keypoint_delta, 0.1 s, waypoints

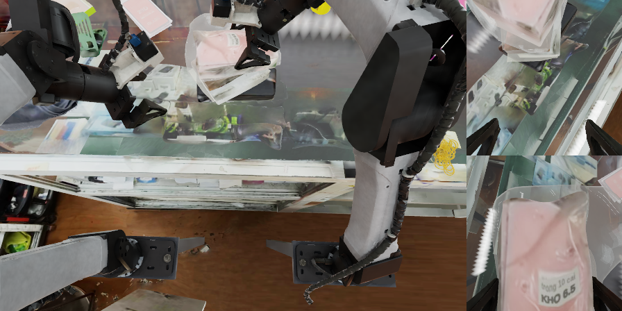R 7 422 391, -61 79 4, -10 -13 99, 91. L -174 421 272, 51 78 35, 52 5 -85, 92. Camera 565, -1 95 31, 100 1 0

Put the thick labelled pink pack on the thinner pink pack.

R499517503500496513503506478 L501501501500501495496500503
